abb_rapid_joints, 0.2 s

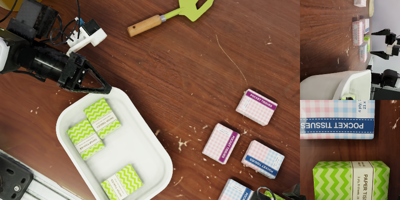R joints -3 77 41 -50 -14 -93, 212 -273 43, 4 24 -97, 100 0 4, 84. L joints 2 95 36 -13 71 -13, 262 155 75, 12 -94 -32, -3 -33 94, 4. Camera 157 -6 760, 18 10 -98, 49 -87 0
T_ROB_R: MoveAbsJ [-2.9,77.5,41.1,-50.4,-13.8,-92.9], vmax, fine, tool0;
T_ROB_R: g_MoveTo 83.5;
T_ROB_L: MoveAbsJ [1.9,95.1,35.7,-13.4,70.6,-12.8], vmax, fine, tool0;
T_ROB_L: g_MoveTo 3.7;

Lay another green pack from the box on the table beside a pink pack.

T_ROB_R: MoveAbsJ [4.4,74.6,45.1,-59.9,-15.2,-90.9], vmax, fine, tool0;
T_ROB_R: g_MoveTo 84.3;
T_ROB_L: MoveAbsJ [2.0,95.3,35.4,-13.6,67.7,-13.1], vmax, fine, tool0;
T_ROB_L: g_MoveTo 4.0;
